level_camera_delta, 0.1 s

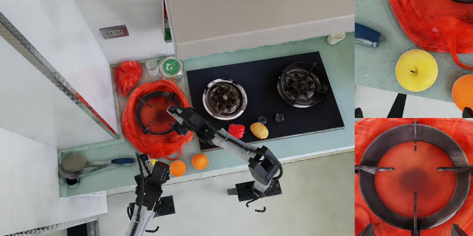R -26 1216 346, -58 70 41, 57 0 82, 73. L -134 1208 100, -16 89 42, 94 0 35, 93. Camera 1350, -2 96 28, 100 2 0

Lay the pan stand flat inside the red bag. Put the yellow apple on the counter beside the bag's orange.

R540475473493500490520 L500500500500500500501
